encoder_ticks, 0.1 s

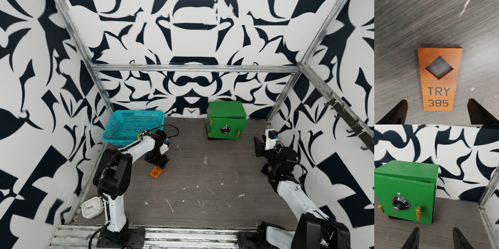R joints -13 73 34 29 -21 -7, 402 -332 242, 98 14 -15, 16 -99 7, 42. L joints -19 115 81 -58 0 8, 342 193 44, -2 1 -100, -44 -90 0, 76. Camera -60 27 873, 65 0 -76, 2 -100 1
1905,2875,2439,2381,1814,1965,42,1828,3353,2973,1393,2045,2136,76

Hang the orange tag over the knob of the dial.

1785,2845,2644,1896,1565,1775,42,1823,3368,2948,1443,2046,2128,76
